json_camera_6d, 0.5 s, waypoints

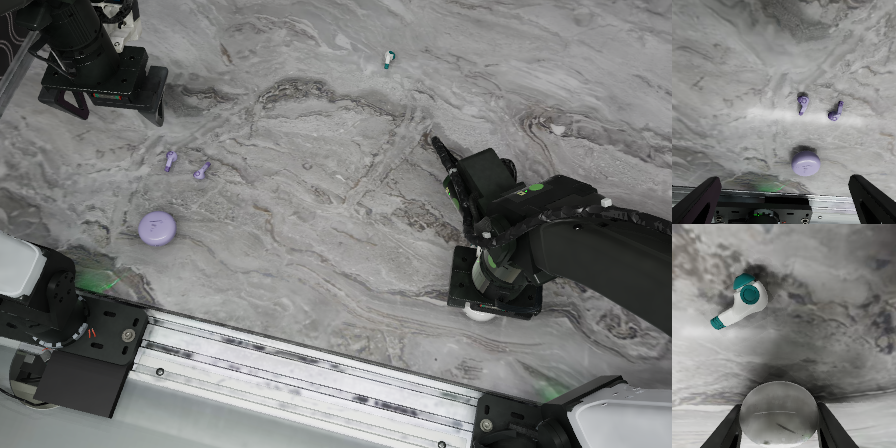R 181 98 728, 2 42 91, 98 17 -10, 49. L -264 -135 712, 0 42 91, 99 11 -5, 89. Camera 723, -1 -41 -91
{"right": {"position": [0.181, 0.098, 0.728], "rotation": [0.196, -0.890, 0.412, 0.980, 0.169, -0.103], "gripper": 0.049}, "left": {"position": [-0.264, -0.135, 0.712], "rotation": [0.118, -0.903, 0.413, 0.993, 0.107, -0.050], "gripper": 0.089}}

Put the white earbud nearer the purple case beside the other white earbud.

{"right": {"position": [0.178, 0.094, 0.729], "rotation": [0.178, -0.897, 0.405, 0.984, 0.156, -0.088], "gripper": 0.070}, "left": {"position": [-0.264, -0.134, 0.713], "rotation": [0.121, -0.902, 0.413, 0.993, 0.110, -0.051], "gripper": 0.090}}
